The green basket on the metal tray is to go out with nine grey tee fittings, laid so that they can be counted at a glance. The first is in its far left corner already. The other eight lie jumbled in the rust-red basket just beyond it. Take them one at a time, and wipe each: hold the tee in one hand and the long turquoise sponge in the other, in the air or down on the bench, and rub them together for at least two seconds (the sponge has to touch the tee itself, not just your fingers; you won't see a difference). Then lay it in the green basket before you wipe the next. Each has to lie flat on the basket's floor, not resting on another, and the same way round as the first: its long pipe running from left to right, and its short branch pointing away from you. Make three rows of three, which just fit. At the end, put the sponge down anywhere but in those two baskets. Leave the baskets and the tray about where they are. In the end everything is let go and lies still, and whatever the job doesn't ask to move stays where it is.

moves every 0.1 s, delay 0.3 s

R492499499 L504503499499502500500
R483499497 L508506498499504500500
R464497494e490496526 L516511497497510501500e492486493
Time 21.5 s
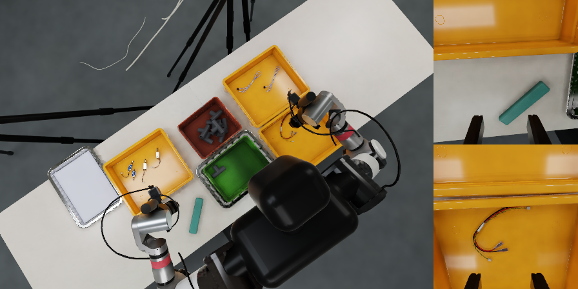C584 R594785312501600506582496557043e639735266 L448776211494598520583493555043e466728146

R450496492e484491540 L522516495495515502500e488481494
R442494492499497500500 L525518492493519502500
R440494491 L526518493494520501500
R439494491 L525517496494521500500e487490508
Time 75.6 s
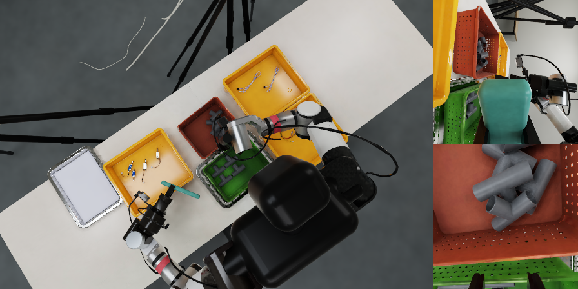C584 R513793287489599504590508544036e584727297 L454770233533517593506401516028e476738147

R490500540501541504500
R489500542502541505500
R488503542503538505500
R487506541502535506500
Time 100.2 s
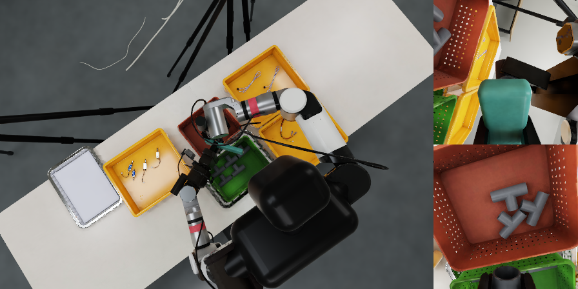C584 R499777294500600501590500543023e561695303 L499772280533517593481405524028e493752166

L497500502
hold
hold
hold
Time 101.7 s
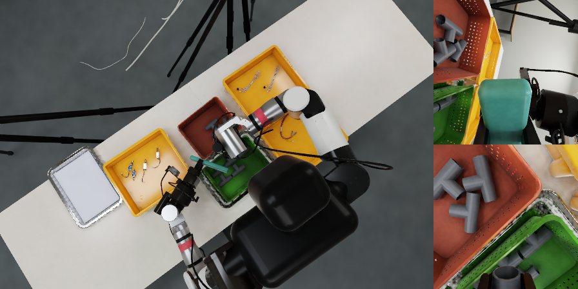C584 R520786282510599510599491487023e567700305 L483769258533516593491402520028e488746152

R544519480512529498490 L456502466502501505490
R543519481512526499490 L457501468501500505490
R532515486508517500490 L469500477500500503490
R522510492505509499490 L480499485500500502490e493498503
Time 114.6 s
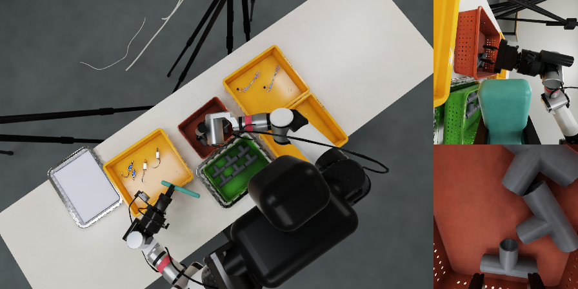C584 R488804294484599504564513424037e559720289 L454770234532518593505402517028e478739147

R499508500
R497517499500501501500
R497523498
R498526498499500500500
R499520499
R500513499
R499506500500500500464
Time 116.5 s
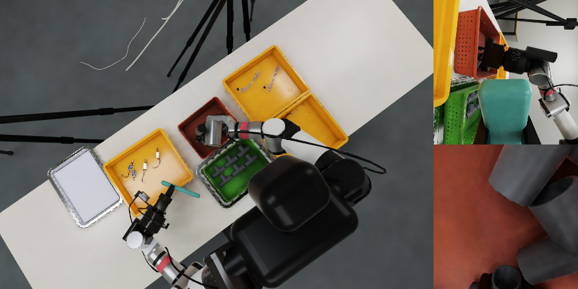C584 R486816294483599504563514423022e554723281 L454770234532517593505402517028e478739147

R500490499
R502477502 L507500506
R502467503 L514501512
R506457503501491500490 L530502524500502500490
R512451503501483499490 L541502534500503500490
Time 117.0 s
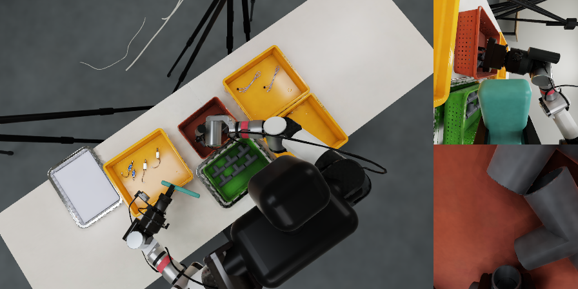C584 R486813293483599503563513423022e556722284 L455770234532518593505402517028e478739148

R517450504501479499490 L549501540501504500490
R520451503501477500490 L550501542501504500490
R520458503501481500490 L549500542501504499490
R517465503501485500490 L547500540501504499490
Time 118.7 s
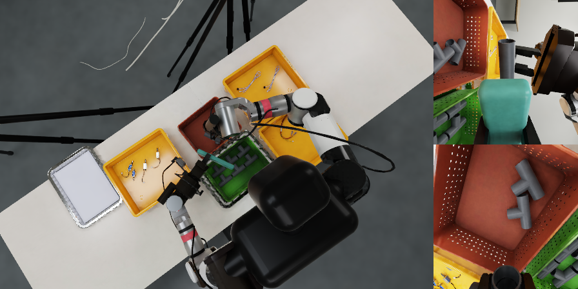C584 R498777294484599497590514459022e573709304 L493773269540517590507402516028e490750162

L509501517
L498501510
L492499509
R499500497 L483499510
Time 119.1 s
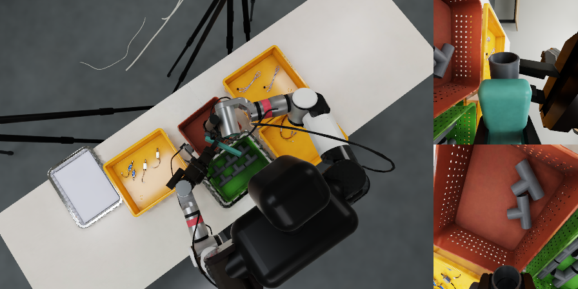C584 R499777294484599497590514459022e573709304 L500775282540517590507401516028e492753173

R499500496 L476498512e481495514
R498500495 L479499510e483495512
R498500496 L485500507
R499500496 L497501501
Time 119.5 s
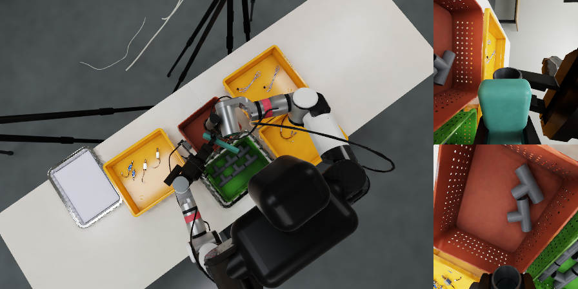C584 R499777295484599498590514459022e573709305 L496776286541517590506401516028e489752177

R499500496 L506501497
R498500496 L517501493
R498500497 L525501490
R498500497 L523500491
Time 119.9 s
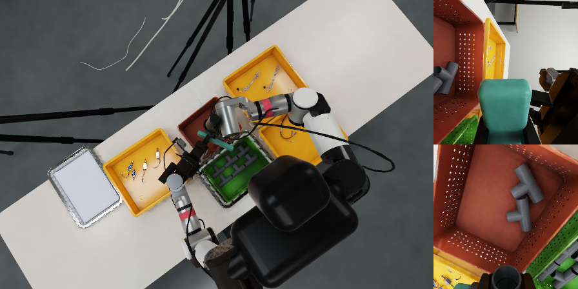C584 R499777295484599498590514459022e573709305 L491776288540517590507401516028e486751179

R498500497 L518499493
R498500497 L505498499
R498500497 L495498504
R497500497 L484498509
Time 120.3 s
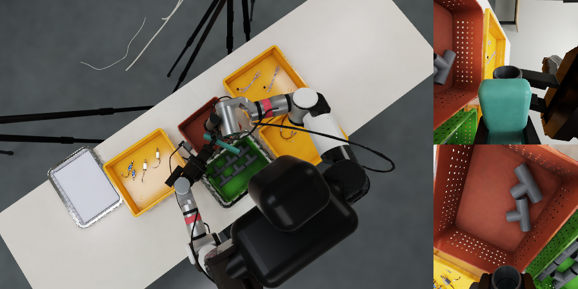C584 R499777295484599498590513459022e573709305 L498776284540517590507401516028e489752175

R498500496 L477498512
R498500496 L479499510
R498500496 L484500507
R498500496 L497501501
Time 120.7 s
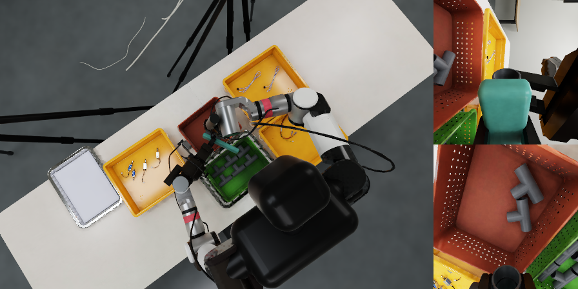C584 R499777295484599498590514458022e573709305 L496776286541517590506401516028e488752176

R499500496 L507500497
R499500497 L517500493
R499500497 L525501490
R499499498 L523500491
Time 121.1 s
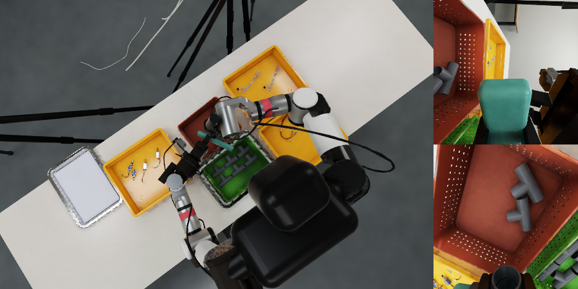C584 R499777295484599498590514459022e573709305 L491776288540517590507401516028e486751179

R498499498 L519499493
R498499498 L506498499
R498499498 L496498504e491497504
R498499498 L485498509e485496511
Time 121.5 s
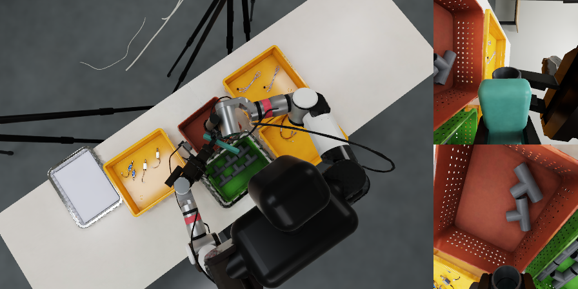C584 R499777294484599498590513459022e573709305 L498776284539517590507401516028e489752175

R498500497 L477499512
R498500497 L480499510
R499500497 L484499508
R499500497 L492499505
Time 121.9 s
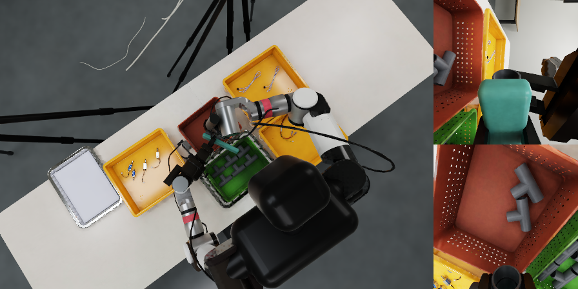C584 R499777295484599498590514459022e573709305 L496776286541517590506401516028e487751176

R499500496 L496499502
R499500497
R499500497
R499500497
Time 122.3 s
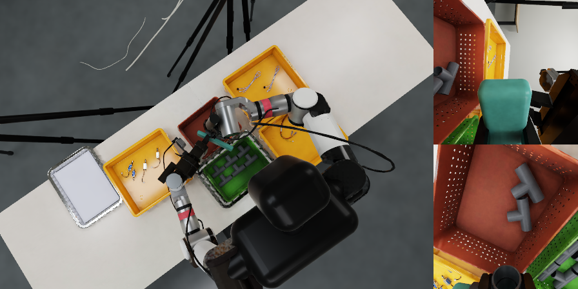C584 R499777295484599498590514459022e573709305 L491776288540517590506401516028e484750179

R499500497
R499500497
R499500497
R499500497 L496498494
R499500497 L493496487
R502503492500497500490 L486494470
R505506487501495499490 L480493457499498500490
R511513470502487499490 L472495451499497500490
R514518456503480499490 L471495450500498500490
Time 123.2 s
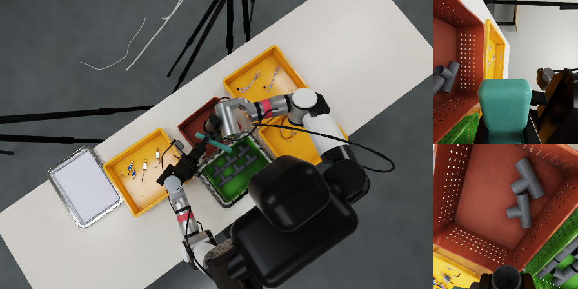C584 R498777293483599497590514460022e573709304 L488774284540516590507401515028e483750176

R516521449503475499490 L467496451499497501490
R516520449503472499490 L466497452499497501490
R516521449503470499490e496520486 L465498453500497500490
R516521448503469500490e494522484 L464499453
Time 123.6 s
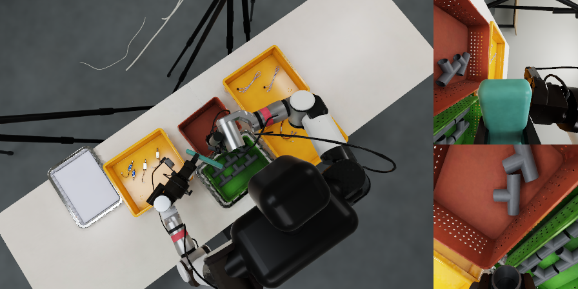C584 R503782278485599496597514481022e573713303 L478771265537517591506401516028e482747161

R517521447502470500490 L464500455499498500490
R517521448502470500490 L465499458499497500490e495491488
R515520450502474500490 L475499469e497494493
R515520451502477500490 L484499480
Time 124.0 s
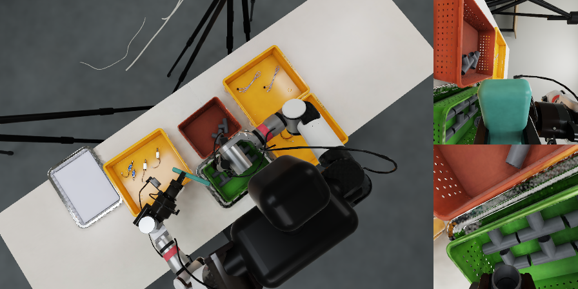C584 R509790256487599494596514526022e570719297 L463770245535516592505401515028e480742151

R511514464501484500490e493517480 L493500491
R508510477501492500490e498514485 L497501497
R503505492
R502502499
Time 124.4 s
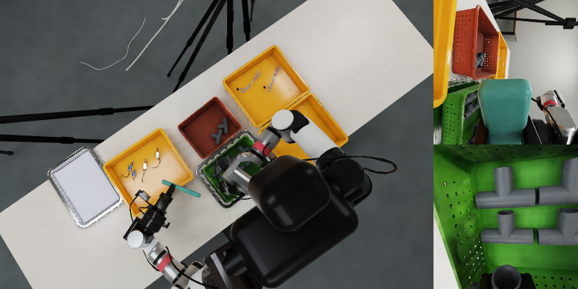C584 R515798236490599491580514559022e565725290 L454770234533517593505401516028e478739148

R500502504
R500502503
R500501503
R500501503
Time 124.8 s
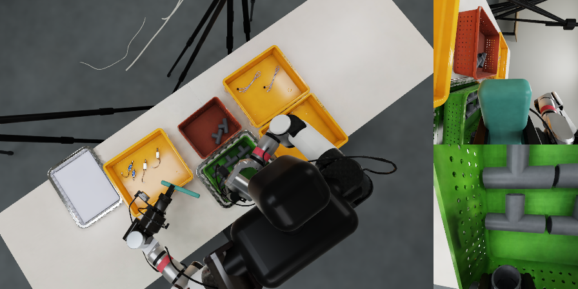C584 R517799231490599491577514563022e564728287 L454770234532517593505401516028e478739148

R500501503
R500501503
R500501503
R500501503
R500501502
R500501502
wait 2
R501512500500500500507
R502523499
R503531497
R501534497
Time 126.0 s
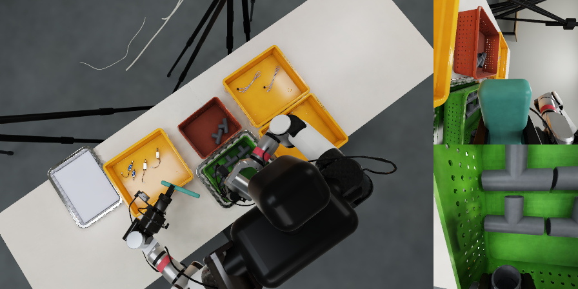C584 R516800232490599492577513563022e564728286 L454770234533517593505401516028e478739148

R501525498
R501514498
R500507498
R500504498
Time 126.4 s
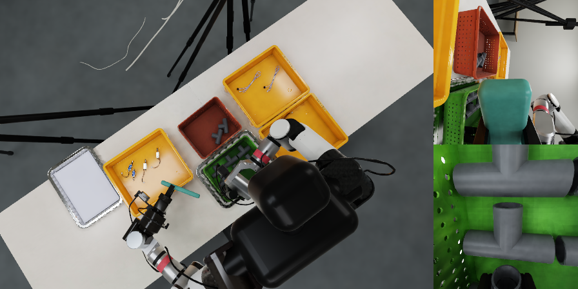C584 R517812232490599492577513562023e566732283 L454770234533517593505401516028e478739148

R500502498
R500501498
R501501498
R501501498
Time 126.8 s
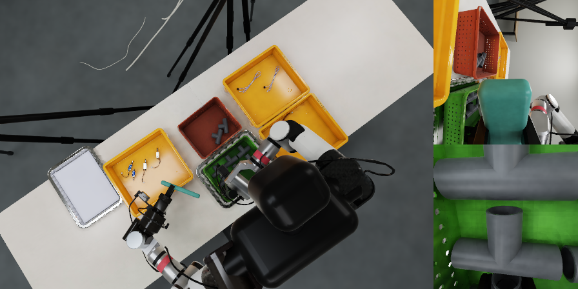C584 R517815232490599492577513562023e567733282 L454770234533517593505401516028e478739148

hold
hold
hold
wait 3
R500500500500500500514
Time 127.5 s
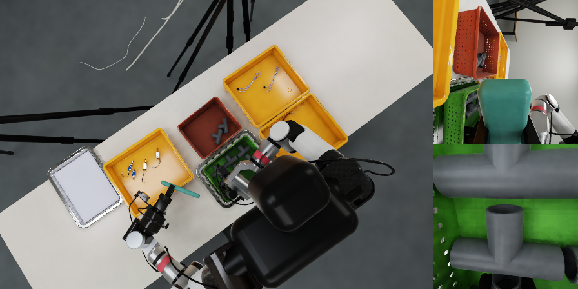C584 R517815231490599492577513562023e567733282 L454770234533517593505401516028e478739148

R500500500500500500507
hold
hold
hold
hold
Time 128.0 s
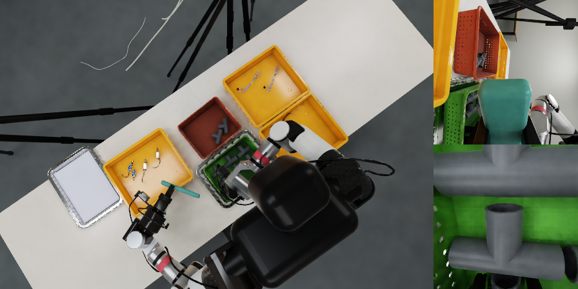C584 R517815231490599492577513563031e567733282 L454770234533517593505401516028e478739148

hold
R499491500
R499483500
R499465504500498500500
R499452508501495500500
R491456526501492501507
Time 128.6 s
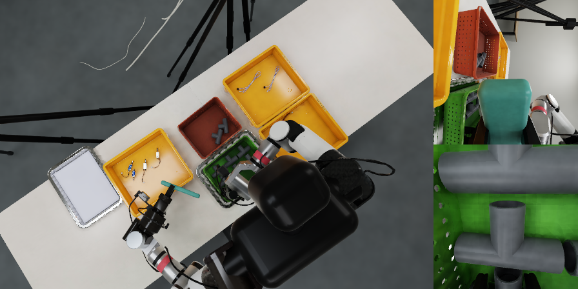C584 R517813231490599491577513563030e566732283 L454770234533517593505401516028e478739148

R487466542501490501507e507478526
R484480556501490501505e513481524
R484491556500489500500
R484498561501490500500
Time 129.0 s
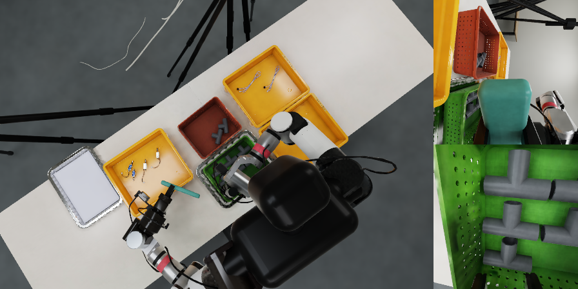C584 R515797237491599491570513570034e565724290 L454770234533517593505401516028e478739148

R483498560501489500500
R484499560501489500500
R483498559500489501500e501493504
R484501559500489500500e497497500
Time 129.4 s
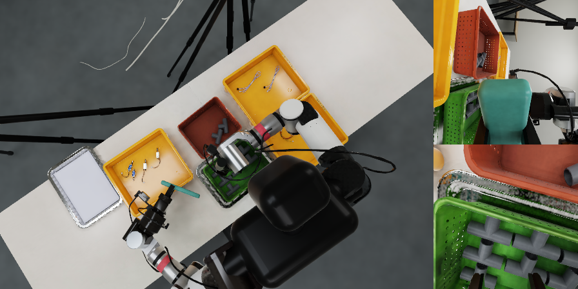C584 R509793260492599489555513582037e569717298 L454770234533517593505401516028e478739148

R485504557500490500500
R486515546500491500500
R486526537500493500500
R493526517500496500500
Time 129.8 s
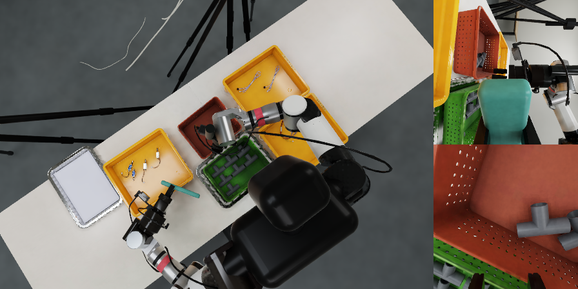C584 R502794285494599488538513591037e568714299 L454770234533517593505401516028e478739148

R497520502500498500500
R500512497
R501504499
hold
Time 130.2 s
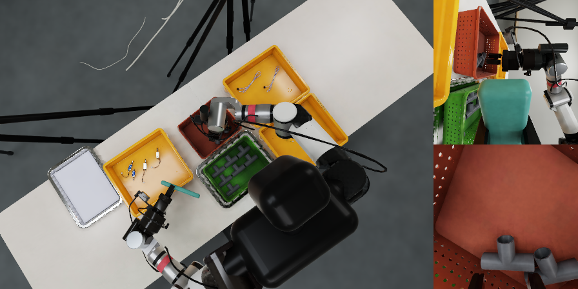C584 R497803297495599488529513595037e560715294 L454770234533517593505401516028e478739148

hold
R500508499
R500517498
R500524496
R500526497
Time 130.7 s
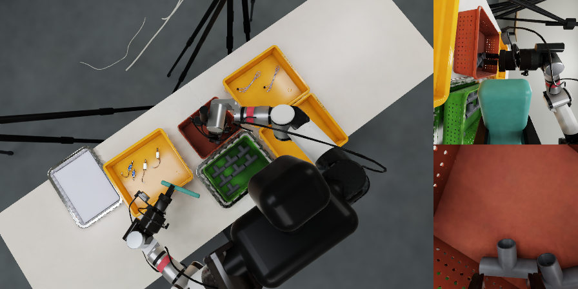C584 R497805296495599488528513595037e559717291 L454770234533517593505401516028e478739148

R500519497
R500512497
R499505498500501500463
R499501498500501500463
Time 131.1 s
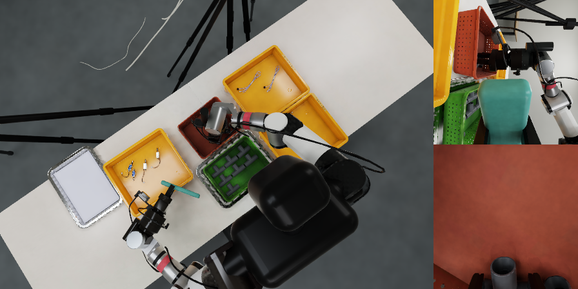C584 R497814296495599488528513595037e555720285 L454770234533517593505401516028e478739148

R499500500500500500479
R500500501500500500479
R500500500500500500479
hold
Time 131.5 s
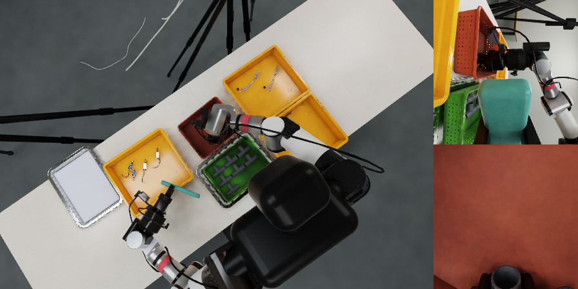C584 R497816295495599488529513595023e553721282 L454770234533517593505401516028e478739148

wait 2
R499494501
R498489501
R497475502501502500490 L507500504500499501490
R495464502501504500490 L515500509
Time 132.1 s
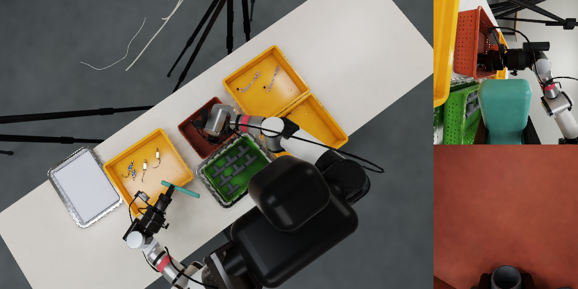C584 R497816295495599488529513595023e553720283 L454770234533517593505401516028e478739148

R496460503502521500490 L531502518499496500490
R499461502502538499490 L542502525499493499490
R502462501502544499490 L551502528500493499490
R503464500502545500490 L552501530500492500490
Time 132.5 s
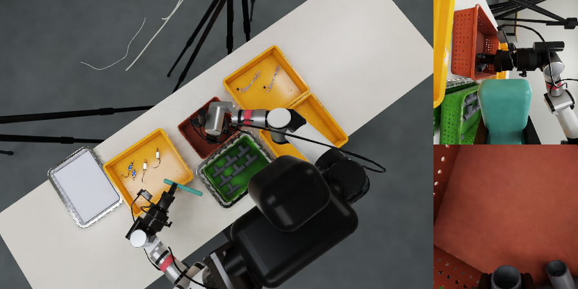C584 R495805295495599489538512592023e558717290 L458770237530518594506402517028e482740147

R505465499502546501490 L552501530501491500490
R506465499501547502490e519501510 L552500530501491499490
R506468499500540503490e516504507 L550500529501492499490
R506472499500532503490 L549499529502493499490
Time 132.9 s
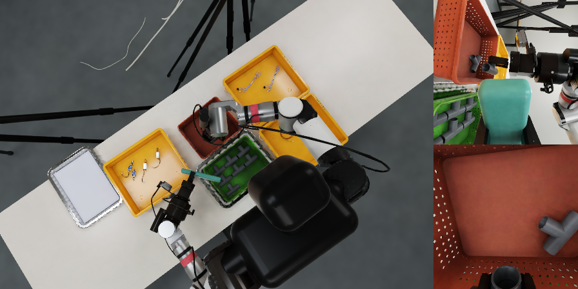C584 R496791294491600496585510552023e565712299 L478771249519519596504402518028e497744144

R505481500500520502490 L535500521501496499490
R502487500500511501490 L523499513501498499490e503500500
R502494501500505500490 L509499506e495499497
R500497501 L504500501
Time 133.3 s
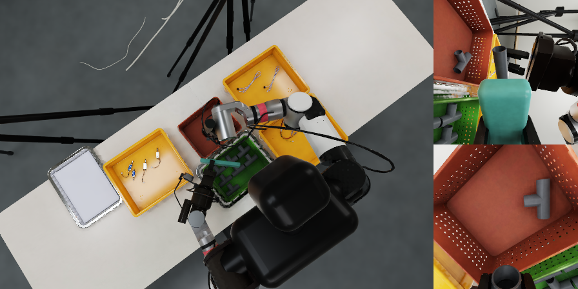C584 R498779294487599502599513500023e570712302 L497771261509517598502402517028e512747146

hold
hold
hold
hold
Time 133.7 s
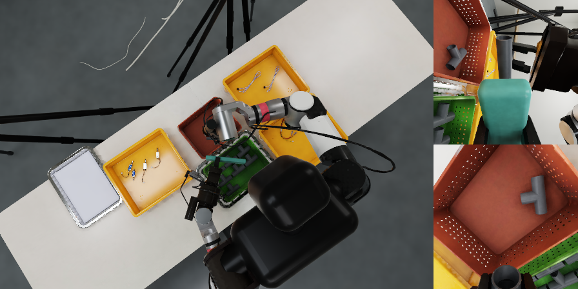C584 R499777294487599503599513493023e571712302 L501771264507517598501401517028e513747147

hold
L503503517
L507506533
L509505543
L506506545e477512534
L504503533e474507523
L504502518
L497501508
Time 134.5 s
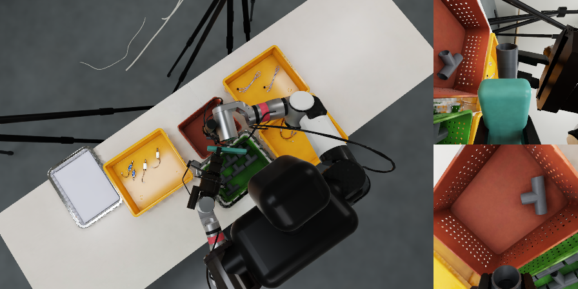C584 R499777294487599503599513493022e571711302 L503774277507517598501401517028e511751156

L491499504
L481499503e477498502
L475500503e473497503
L478501502
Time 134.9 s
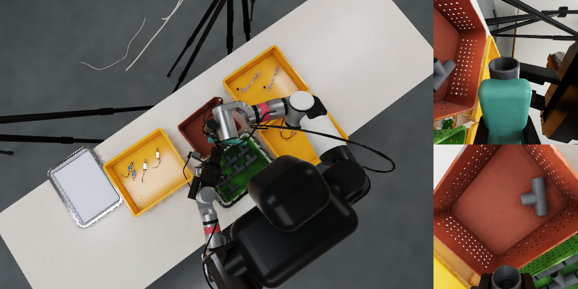C584 R499777294487599503599513493022e571711302 L502775284507517598501401517028e503753163

L485501501
L498501500
L509501499
L520501498
